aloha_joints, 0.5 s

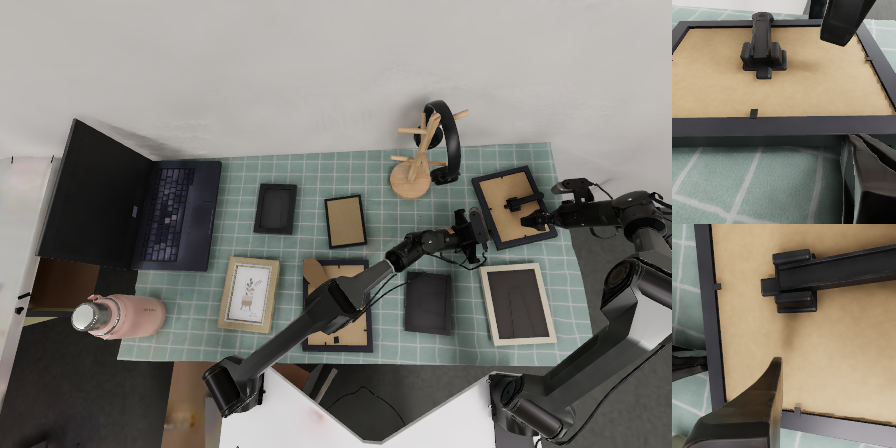R joints -31 136 -91 34 58 -62, 415 -442 29, 18 38 -91, 21 -91 -34, 93. L joints -53 174 -150 -63 22 78, 379 -309 14, 24 -86 -45, -97 -23 -7, 0. Camera 153 8 893, 27 10 -96, 4 -100 -9
[-0.928, 3.029, -2.612, -1.101, 0.385, 1.361, 0.00, -0.539, 2.373, -1.596, 0.593, 1.014, -1.085, 0.93]

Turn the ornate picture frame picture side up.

[-0.940, 3.047, -2.619, -1.086, 0.371, 1.344, 0.00, -0.507, 2.358, -1.565, 0.594, 1.026, -1.087, 0.93]
